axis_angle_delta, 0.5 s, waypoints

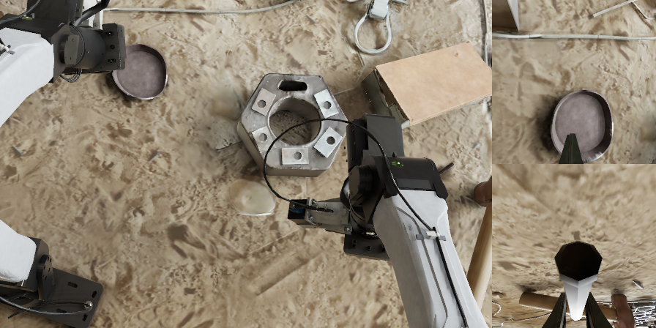R 222 -218 80, 5 -31 -95, 99 13 1, 20. L 375 243 58, 51 -20 -84, 23 -91 36, 0. Camera -2 4 851, 32 -2 -95, 30 -95 12

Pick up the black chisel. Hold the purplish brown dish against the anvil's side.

right position: 0.0 0.0 0.0; rotation: 0.75 0.14 0.65 0.2; gripper: 0.0
left position: -0.6 1.1 -1.7; rotation: 0.07 -0.11 -0.99 1.7; gripper: 2.7
